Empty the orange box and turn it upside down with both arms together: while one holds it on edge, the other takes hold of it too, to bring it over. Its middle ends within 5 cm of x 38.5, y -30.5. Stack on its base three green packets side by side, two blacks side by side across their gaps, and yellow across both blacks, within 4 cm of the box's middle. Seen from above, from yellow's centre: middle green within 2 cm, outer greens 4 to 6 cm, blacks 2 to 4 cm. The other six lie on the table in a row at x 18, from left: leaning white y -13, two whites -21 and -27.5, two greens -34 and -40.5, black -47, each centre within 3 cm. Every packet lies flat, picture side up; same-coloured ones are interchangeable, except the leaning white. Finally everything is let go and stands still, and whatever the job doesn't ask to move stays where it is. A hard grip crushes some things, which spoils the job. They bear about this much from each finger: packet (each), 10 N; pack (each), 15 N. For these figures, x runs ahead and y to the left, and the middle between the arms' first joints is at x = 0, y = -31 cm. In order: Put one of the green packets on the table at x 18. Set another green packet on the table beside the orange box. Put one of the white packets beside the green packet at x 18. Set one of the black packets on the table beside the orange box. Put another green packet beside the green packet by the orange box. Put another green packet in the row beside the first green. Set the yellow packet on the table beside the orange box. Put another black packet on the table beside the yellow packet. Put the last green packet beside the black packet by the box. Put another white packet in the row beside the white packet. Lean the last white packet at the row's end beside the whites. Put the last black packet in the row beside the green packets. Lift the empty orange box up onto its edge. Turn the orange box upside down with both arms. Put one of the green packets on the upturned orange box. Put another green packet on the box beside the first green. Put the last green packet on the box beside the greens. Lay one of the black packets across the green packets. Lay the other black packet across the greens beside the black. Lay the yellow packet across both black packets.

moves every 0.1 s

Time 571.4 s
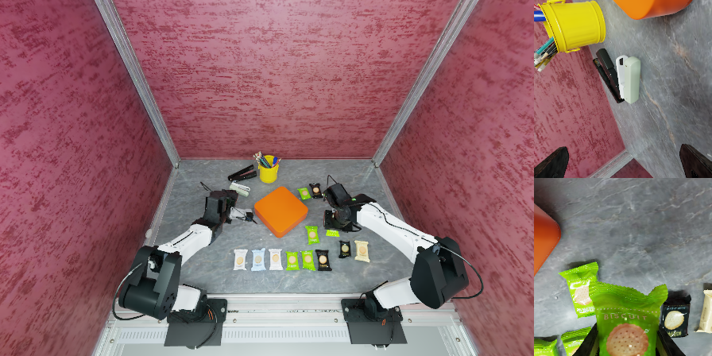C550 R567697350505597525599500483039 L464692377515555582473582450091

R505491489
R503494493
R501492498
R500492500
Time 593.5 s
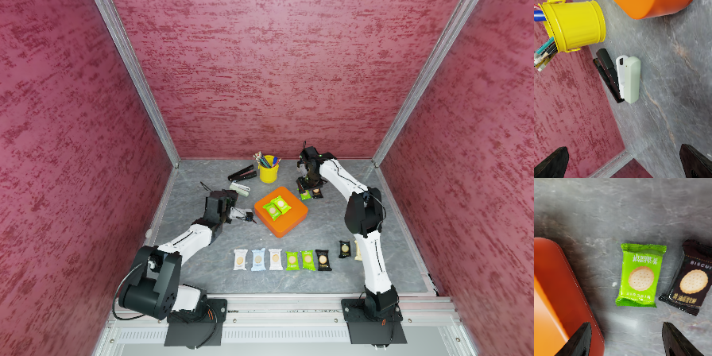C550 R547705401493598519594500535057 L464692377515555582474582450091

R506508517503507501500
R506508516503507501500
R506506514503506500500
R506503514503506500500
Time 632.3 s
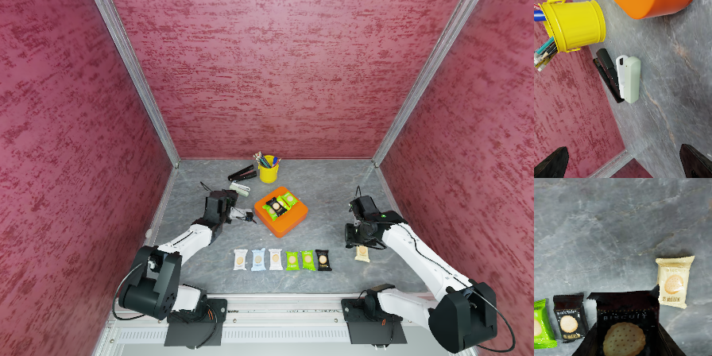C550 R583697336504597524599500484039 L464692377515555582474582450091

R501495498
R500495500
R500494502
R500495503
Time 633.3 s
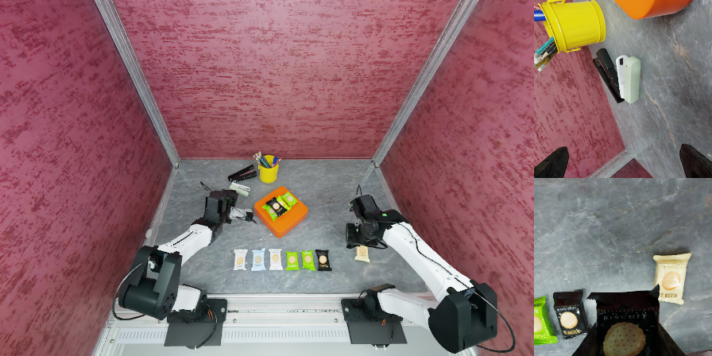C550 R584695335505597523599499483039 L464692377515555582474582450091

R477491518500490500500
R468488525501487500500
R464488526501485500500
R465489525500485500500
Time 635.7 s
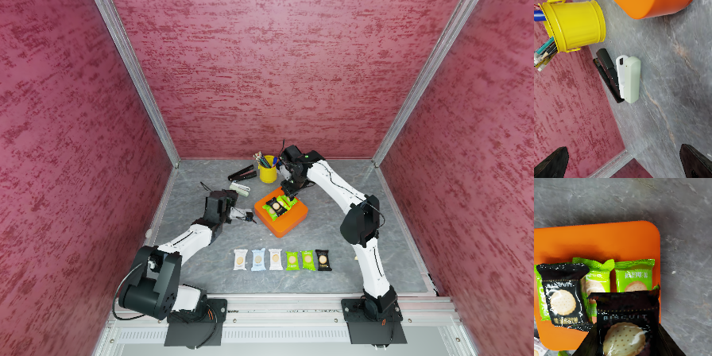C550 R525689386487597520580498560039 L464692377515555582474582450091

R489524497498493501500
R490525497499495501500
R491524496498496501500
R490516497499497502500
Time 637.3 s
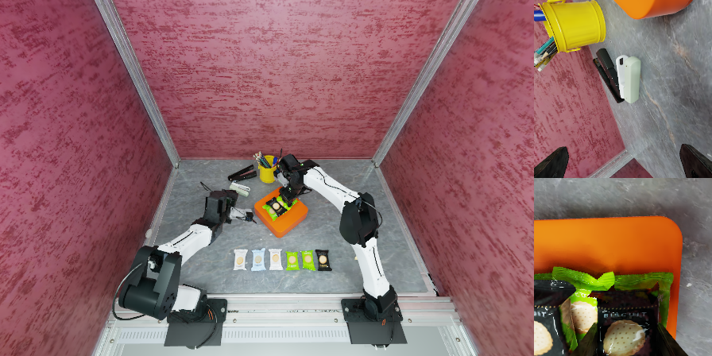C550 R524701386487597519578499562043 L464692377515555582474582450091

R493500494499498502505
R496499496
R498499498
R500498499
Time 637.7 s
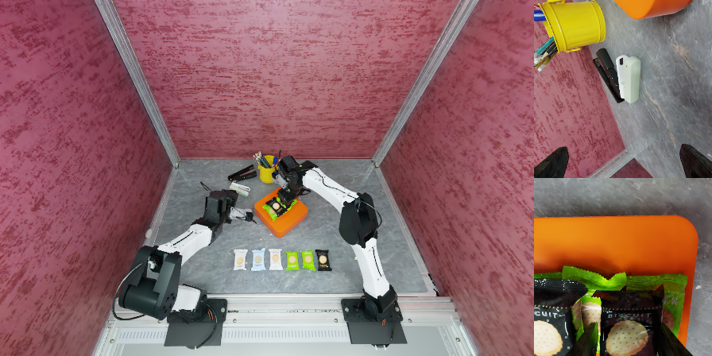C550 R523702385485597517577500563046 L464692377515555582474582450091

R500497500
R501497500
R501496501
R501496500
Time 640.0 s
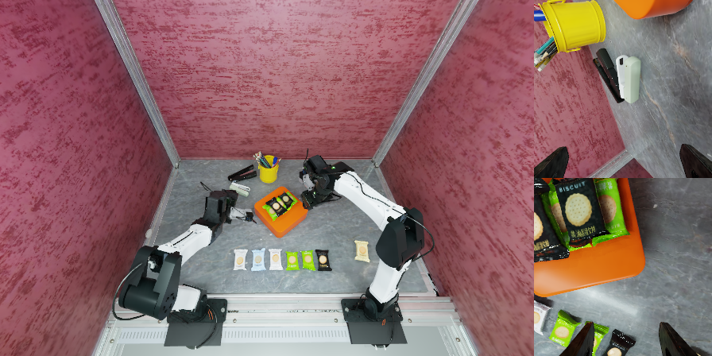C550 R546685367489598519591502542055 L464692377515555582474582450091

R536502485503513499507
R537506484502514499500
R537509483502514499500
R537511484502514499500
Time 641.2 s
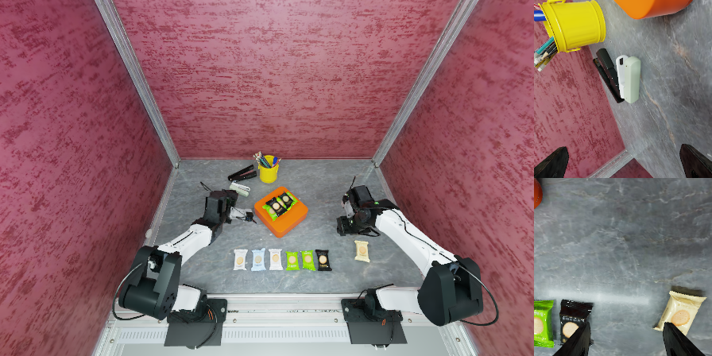C550 R581698344497597523600501506058 L464692377515555582474582450091

R534520484501512499500
R533520485501511499500
R530519486501509499500
R522514492501506498500
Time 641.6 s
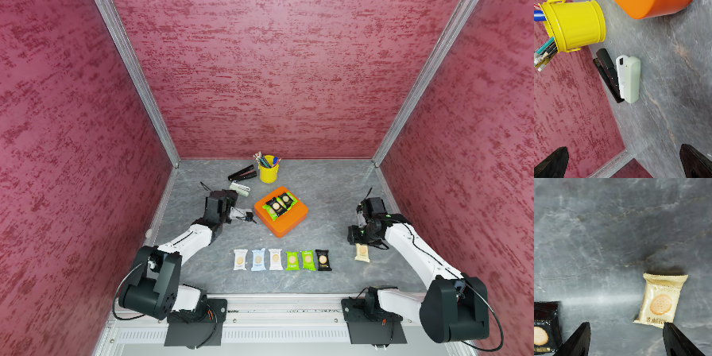C550 R591704338501597523600501493058 L464692377515555582474582450091

R518512494501504498500
R515512496501504499500
R516513494500504499500
R514511495500504499500
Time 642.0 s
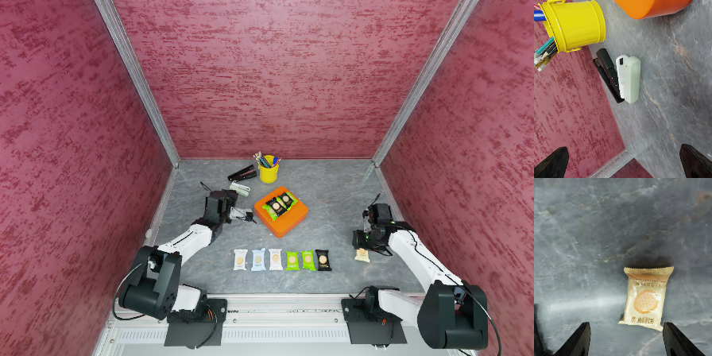C550 R596707335503597524599500488058 L464692377515555582474582450091

R511508497
R509507498500502500500
R508507498
R507507498499501500500
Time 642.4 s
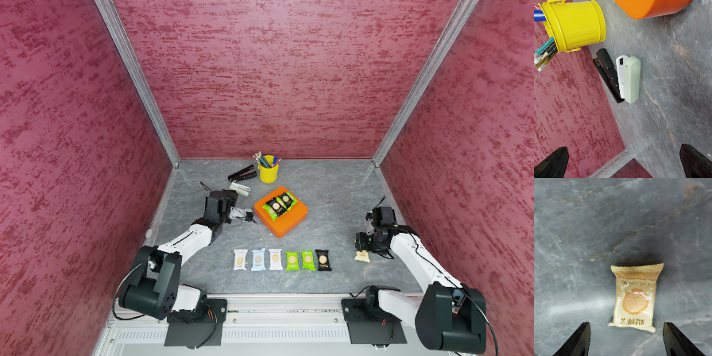C550 R599709334504597524599500485058 L464692377515555582474582450091

R507507498499501500500
R506507498500501500500
R504505499
R502503500
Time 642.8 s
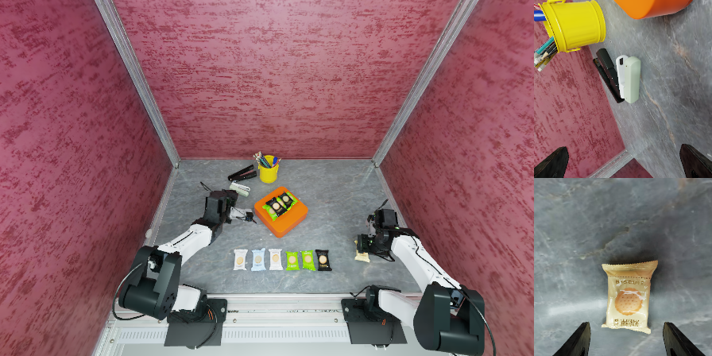C550 R600711333504597524599500483058 L464692377515555582474582450091

R501502501
R501502501
R502502500
R501502500
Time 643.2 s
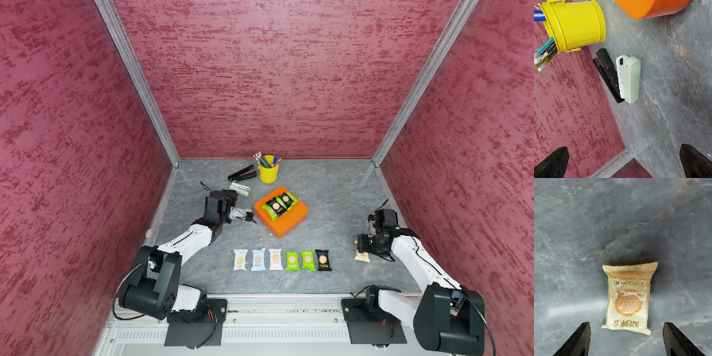C550 R600711333504597525599500484058 L464692377515555582474582450091

R501502500
R500502500
R500502500
hold
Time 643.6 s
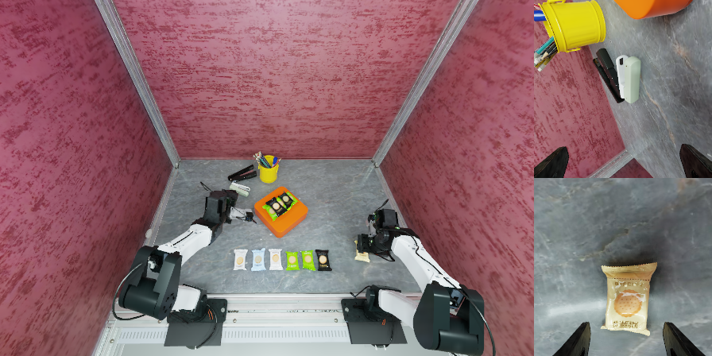C550 R601711333504597524599500484058 L464692377515555582474582450091

hold
hold
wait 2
R501503503500503500500
R501506506500506500500
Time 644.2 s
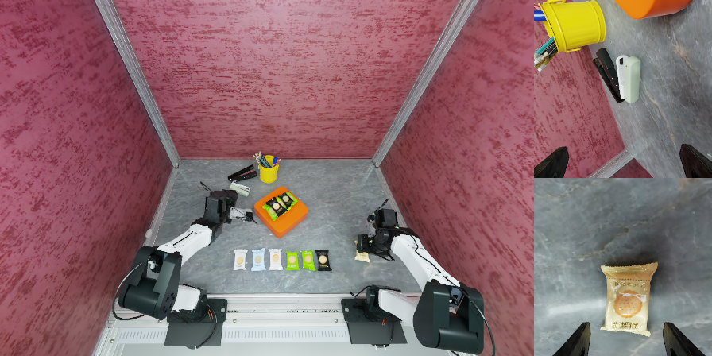C550 R601712333504597524599500483058 L464692377515555582474582450091

R501512505500505500500
R501514504500505499500
R502515502501503499500
R502511502
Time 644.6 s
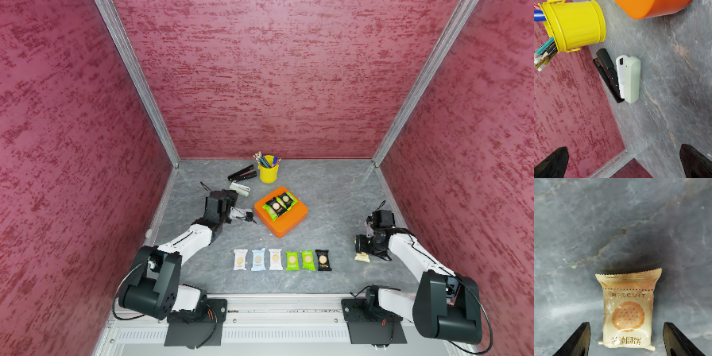C550 R601716334504597522598501480058 L464692377515555582474582450091

R501509503
R501508503
R501509502
R501510500
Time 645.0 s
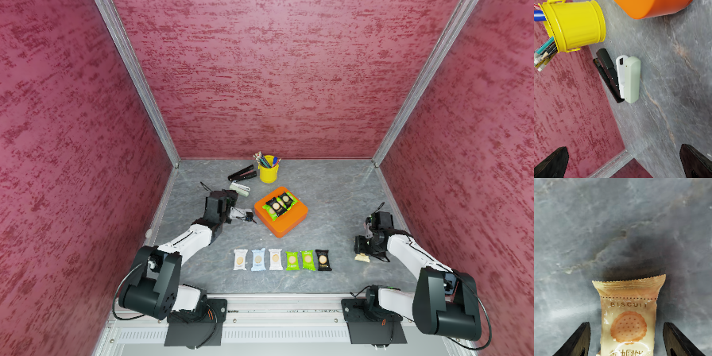C550 R601719334504597523598501480058 L464692377515555582474582450091

R501510501
R501508501
R501505501
R501502501
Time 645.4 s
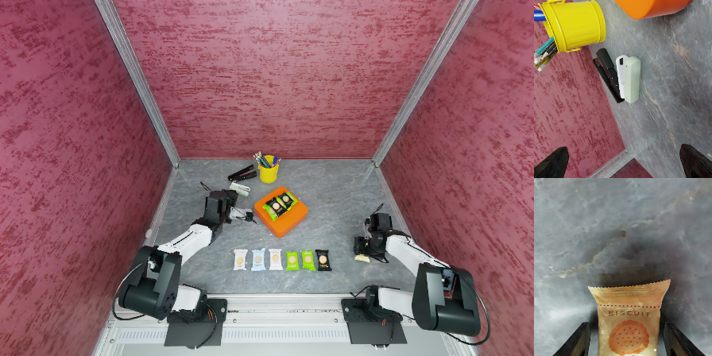C550 R601721335504597524598501480058 L464692377515555582474582450091

hold
hold
R501501498
R500501498
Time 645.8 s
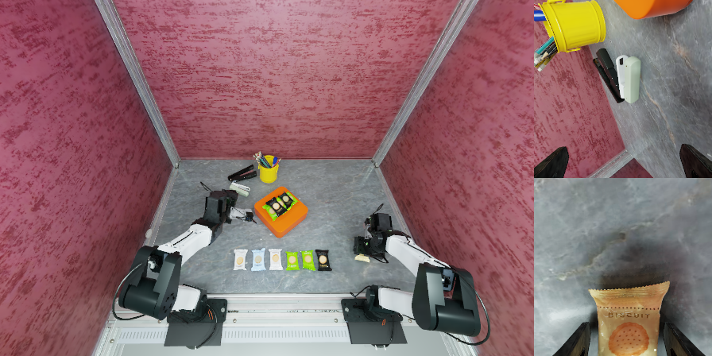C550 R601721335504597524598501480058 L464692377515555582474582450091

hold
R500500499499501499481
R501500499500501500481
R501500499500501500490
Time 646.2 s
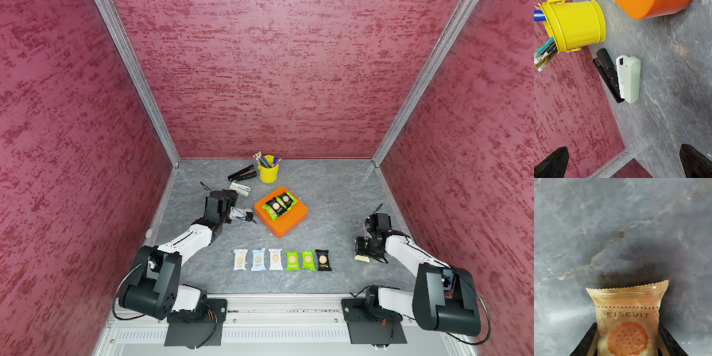C550 R601721335505597524598500479041 L464692377515555582474582450091

hold
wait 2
R500489499
R500478499
R500457500
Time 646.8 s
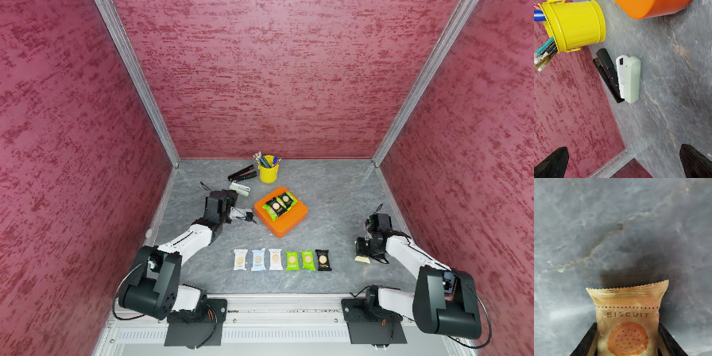C550 R601719333505597523598500479041 L464692377515555582474582450091

R500440505
R500431504
R499432497
R499457490495500501500
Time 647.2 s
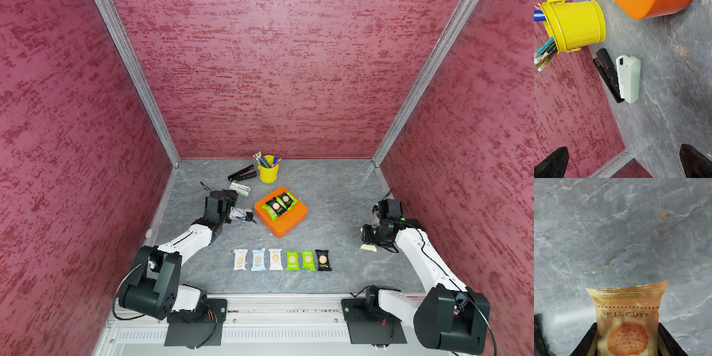C550 R601701338505596528598501479041 L464692377515555582474582450091

R498478488495499501500
R498494487495499501500
R499496492497499500500
R500495497
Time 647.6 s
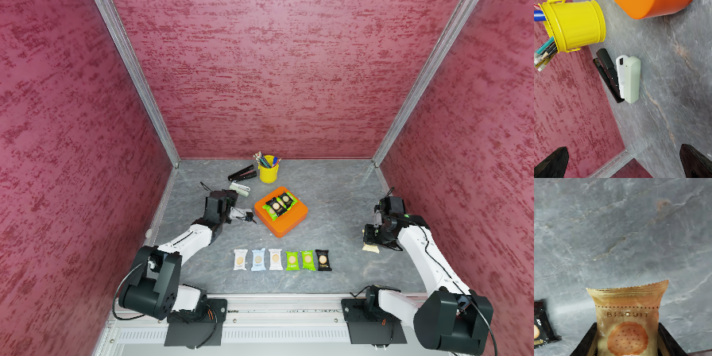C550 R601697334505597523598500479041 L464692377515555582474582450091

R500494500
R500494502
R500494503
R500495504
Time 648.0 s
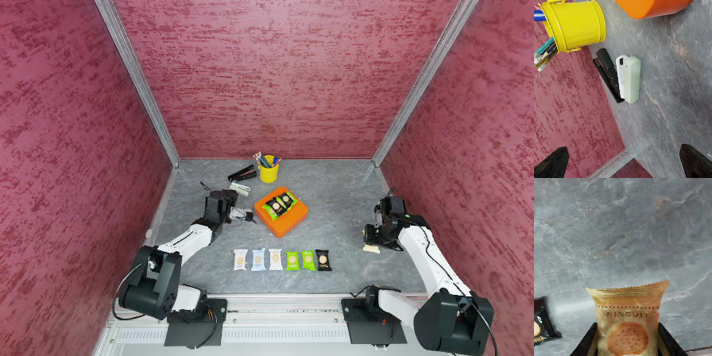C550 R601696334505597523598500479041 L464692377515555582474582450091

R500497503
R500498502
R501499501
hold
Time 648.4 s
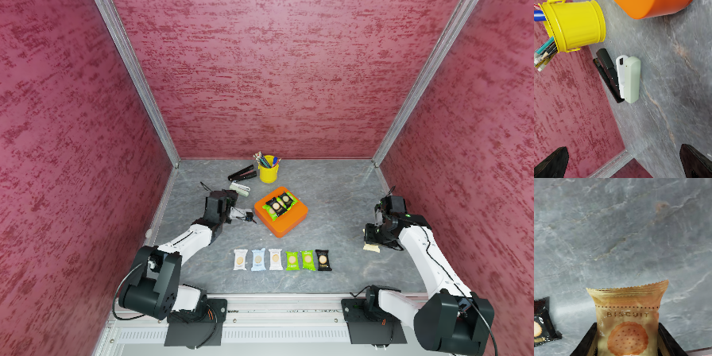C550 R601695335505597524598500479041 L464692377515555582474582450091

hold
hold
R487497507500496500500
R474494514500492500500
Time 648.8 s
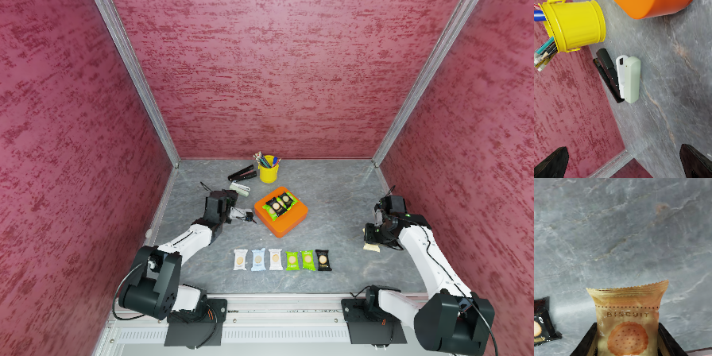C550 R599694336505597524598500482041 L464692377515555582474582450091

R464492520500490501500
R462494521499491501500
R464495520498492501500
R464495519498493500500
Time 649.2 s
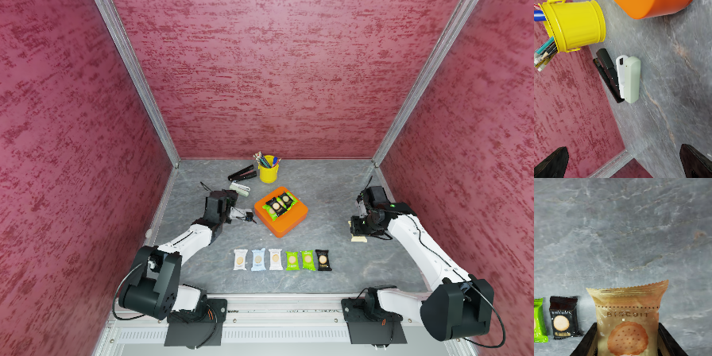C550 R586691343501597526600500498041 L464692377515555582474582450091

R464495519498492500500
R464495519498492500500
R464496519498492500500
R464496519498492500500
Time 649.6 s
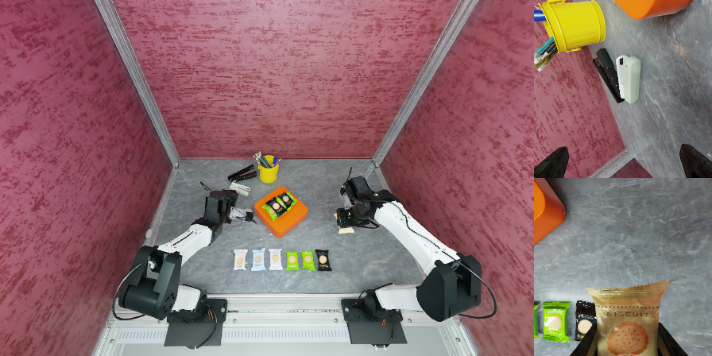C550 R575688349498597526600500509041 L464692377515555582474582450091

R463496518498492500500
R464496518498491500500
R463497518497491499500
R463499518497490499500
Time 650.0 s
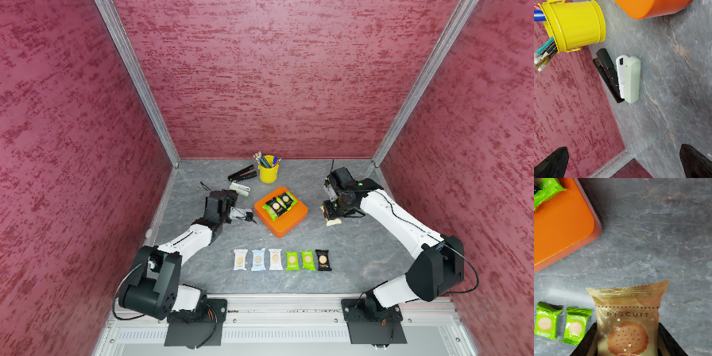C550 R563684356494596526598500521041 L464692377515555582474582450091

R462500518497490499500
R463503517497489499500
R462504517497488499500
R462505517497487499500
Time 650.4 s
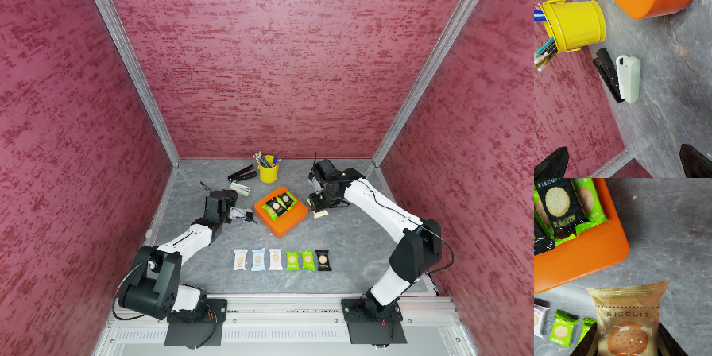C550 R551682363492596526595500532041 L464692377515555582474582450091

R461507517496487499500
R460508517496487499500
R460510516496487499500
R460511515496487499500
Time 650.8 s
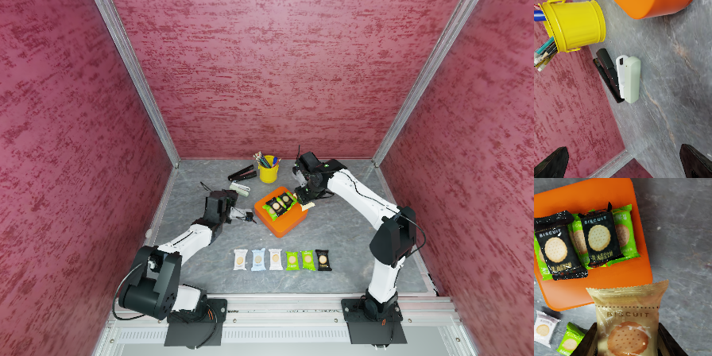C550 R536681372489596525589498545041 L464692377515555582474582450091

R460511514495488499500
R460511514495488499500
R460515513495486499500
R464518510494485498500
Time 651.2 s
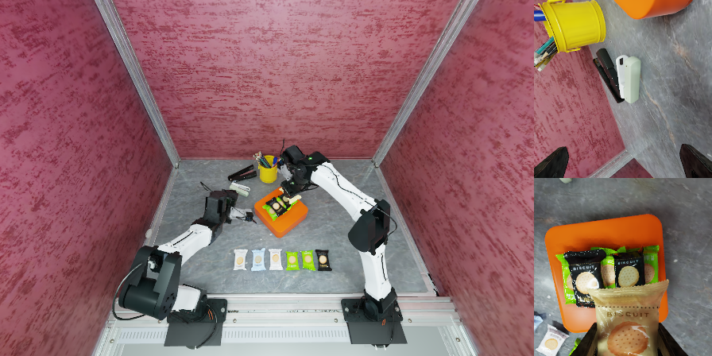C550 R525681379486596525584498554041 L464692377515555582474582450091

R473520505494487498500
R484527499494491498500
R494532493493495498500
R497534493494497498500
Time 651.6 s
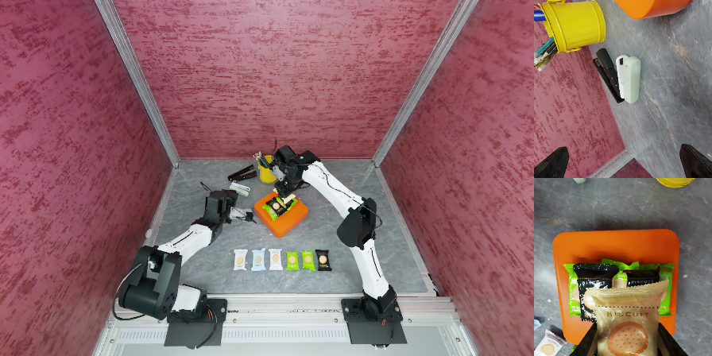C550 R519684382485596522578498562041 L464692377515555582474582450091

R495531496496498500500
R493523498
R492516499
R492511499
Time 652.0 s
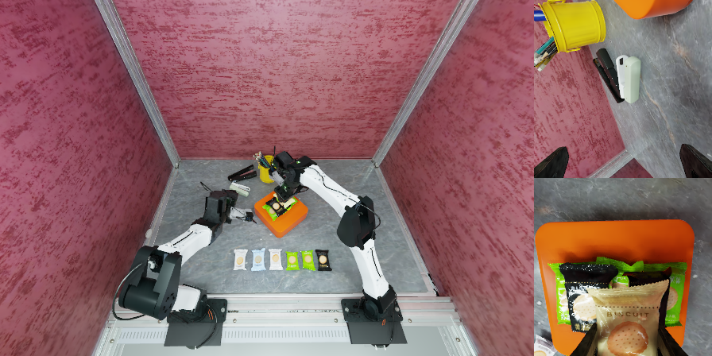C550 R519693381487597519578498563041 L464692377515555582474582450091

R493510498
R494509497
R494509496
R494508497
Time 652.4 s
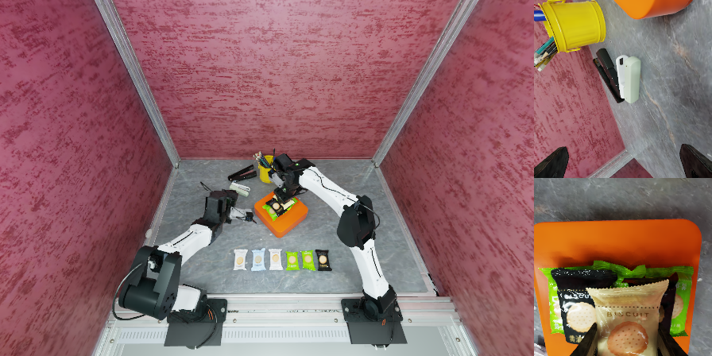C550 R519696381487597518578498563041 L464692377515555582474582450091

R494504496
R494501496
R495499496
R495499495
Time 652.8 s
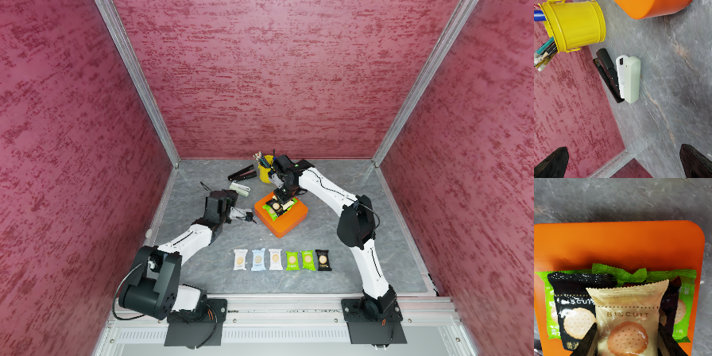C550 R519697382487597519578498563041 L464692377515555582474582450091

R496499495499499502507
R496499494499499502507
R496498495
R497498497
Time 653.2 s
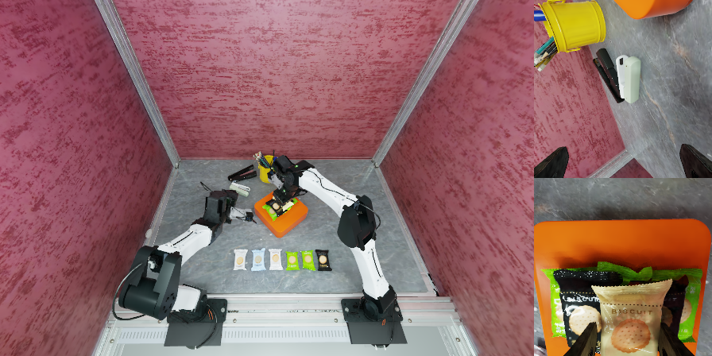C550 R518697380486597518577500563048 L464692377515555582474582450091

R498498499
hold
hold
hold
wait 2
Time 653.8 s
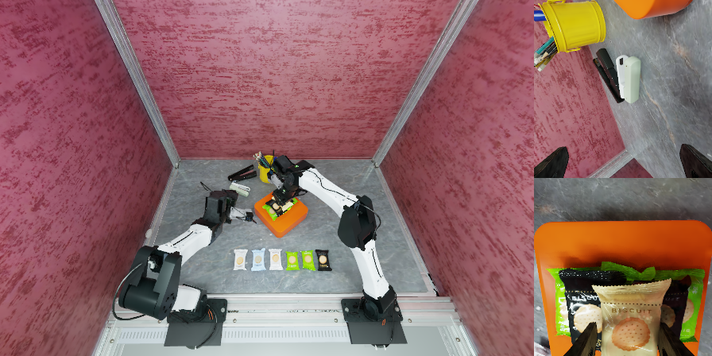C550 R517697380485597518577500564048 L464692377515555582474582450091

R501499501500500500512
R501498500500500500512
R500492500500500500517
R501487501500500500511
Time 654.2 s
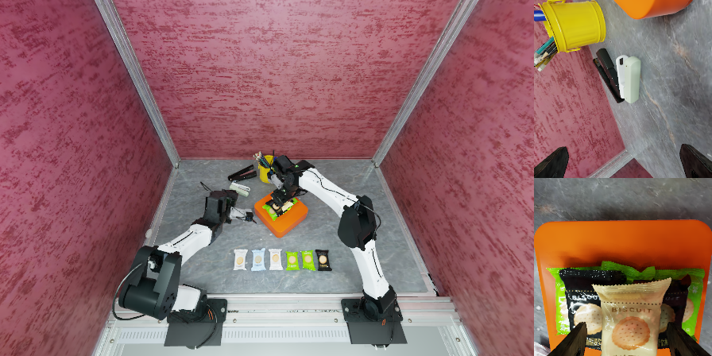C550 R517696380485597518577500564067 L464692377515555582474582450091

R502471499501500500506
R504461496501500501500
R515467484501501501500
R524477474500501500500
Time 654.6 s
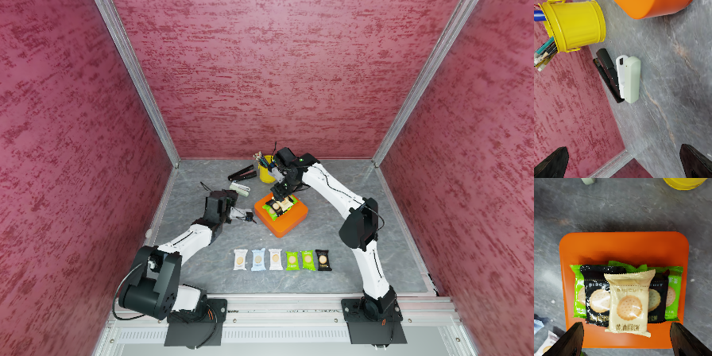C550 R518685379482596521577500564070 L464692377515555582474582450091

R529484469500501500500
R518489483
R512495490503500502500
R510502492
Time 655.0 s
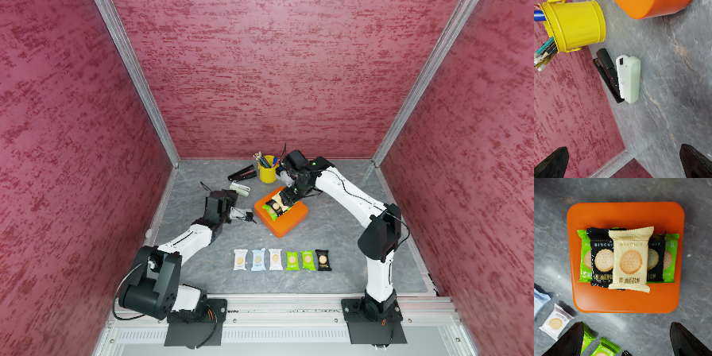C550 R525680370482596522577500564070 L464692377515555582474582450091

R511505490501500501500
R510501492
R508498495503500502500
R507498497503500502500
